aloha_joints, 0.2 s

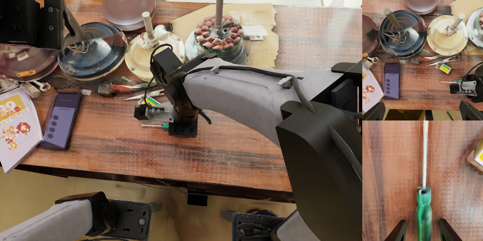R joints 42 107 66 -43 -7 -51, 241 48 14, -2 16 -99, 100 5 -1, 43. L joints 13 76 98 -84 6 10, 273 247 308, 47 1 -88, 2 -100 0, 92. Camera 59 4 546, 35 8 -93, 10 -99 -4
[0.225, 1.324, 1.704, -1.459, 0.110, 0.180, 1.00, 0.729, 1.872, 1.152, -0.747, -0.120, -0.887, 0.46]

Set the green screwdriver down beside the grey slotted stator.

[0.225, 1.324, 1.704, -1.459, 0.110, 0.180, 1.00, 0.727, 1.870, 1.152, -0.747, -0.120, -0.889, 0.00]
